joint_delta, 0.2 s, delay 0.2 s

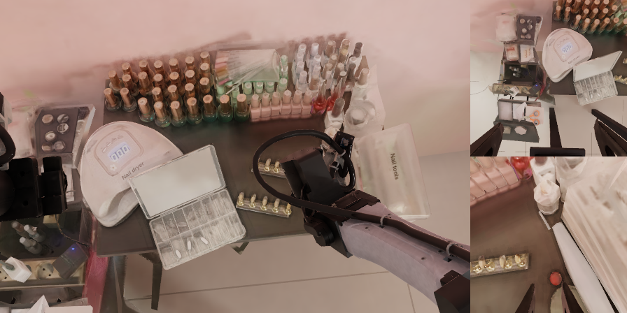R joints 24 93 44 -12 27 43, 354 -154 57, 59 -23 -77, -42 -90 -6, 24. L joints 13 78 99 -84 6 11, 278 281 317, 46 1 -89, 3 -100 1, 92. Camera 42 36 823, 45 -4 -89, -9 -100 0

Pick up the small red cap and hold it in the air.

R491531492530501487499
